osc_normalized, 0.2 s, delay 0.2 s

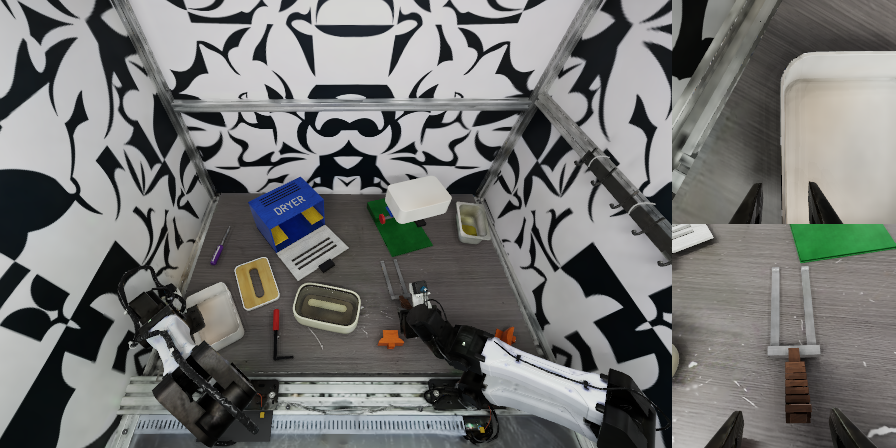R 203 -169 86, 72 14 -68, 17 -99 -3, 60. L 175 474 59, 38 18 -91, 49 -87 3, 31. Camera -115 53 894, 62 -1 -78, 0 -100 0

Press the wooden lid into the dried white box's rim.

[-0.005, 0.004, -0.002, 0.005, -0.006, 0.003, -0.26, 0.001, -0.004, 0.000, 0.000, 0.000, 0.000, 0.32]
